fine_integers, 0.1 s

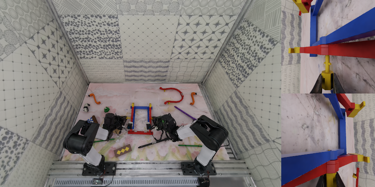R 326 -50 36, 69 52 -50, 58 2 82, 18. L 329 170 37, 69 -52 -50, -57 3 -82, 18. Camera -118 57 881, 64 -1 -77, 0 -100 0
32613,-4968,3588,14767,20110,13718,1838,32863,17018,3655,-14637,20208,-13727,1838

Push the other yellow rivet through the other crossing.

32504,-4755,3687,14721,20155,13818,0,32845,16377,3840,-14518,20241,-13978,0
